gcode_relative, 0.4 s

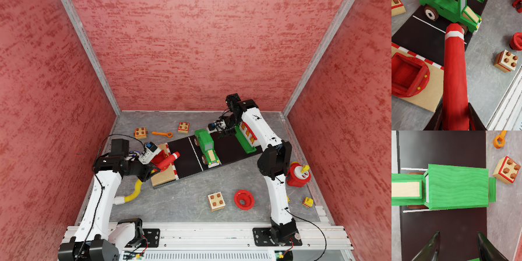R 453 -72 155, 8 47 -88, 91 32 26, 44. L 231 218 191, 34 -60 -72, -70 -68 23, 28. Camera -119 58 886, 63 -1 -78, -1 -100 1

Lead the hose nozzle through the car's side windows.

T1 G91 G1 X0.0 Y0.0 Z0.0 A0.0 B0.0 C0.0 S44.3
T2 G91 G1 X7.6 Y-45.3 Z-1.3 A-2.1 B1.9 C-7.5 S0.0
